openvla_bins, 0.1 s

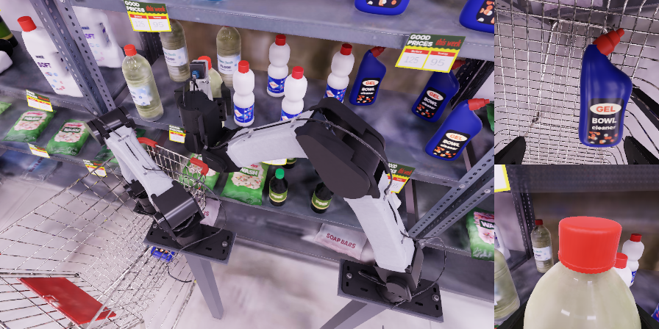R -99 -191 711, 1 -79 61, 100 0 -2, 79. L -334 195 1097, -1 57 82, 94 28 -19, 91. Camera 672, 0 -62 -79

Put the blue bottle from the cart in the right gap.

128 128 128 128 128 128 106 128 128 128 127 128 129 255
